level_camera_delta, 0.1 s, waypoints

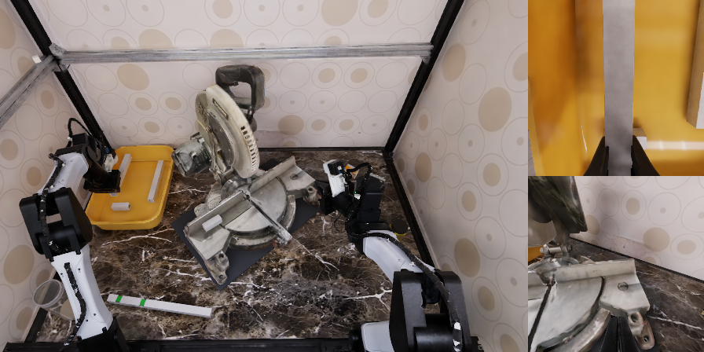R 155 680 537, -50 28 82, 86 1 51, 0. L -522 804 618, -1 96 27, 100 0 3, 20. Camera 882, -1 77 64, 100 1 0

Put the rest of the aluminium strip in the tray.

R512490515501497501500 L496530509503500500480
